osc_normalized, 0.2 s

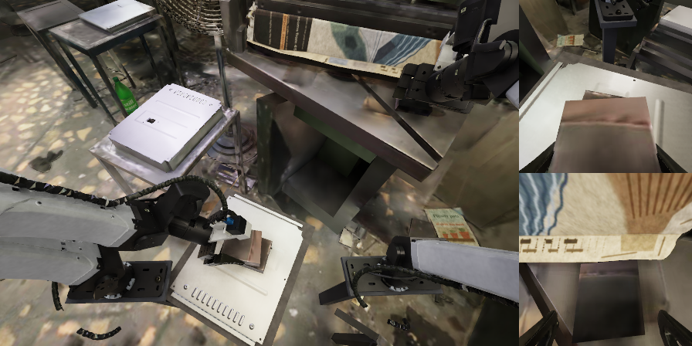R 322 -366 255, 67 -27 -69, -38 -93 0, 92. L 68 36 23, -15 -81 -57, -99 16 2, 74. Camera -90 6 563, 56 -3 -83, -2 -100 1

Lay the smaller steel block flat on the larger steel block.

[0.000, 0.000, 0.000, 0.000, 0.000, 0.000, -1.00, -0.010, 0.008, -0.027, 0.013, 0.002, 0.000, -0.21]
